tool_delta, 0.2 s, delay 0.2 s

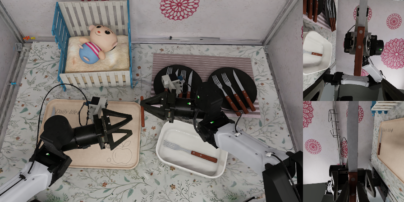R -2 624 306, -99 8 13, 7 100 -3, 13. L -52 630 239, 96 7 28, 5 -99 9, 91. Camera 858, 2 89 45, 100 -3 0

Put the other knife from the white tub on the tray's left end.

R501483500507499499487 L508525525493505507501
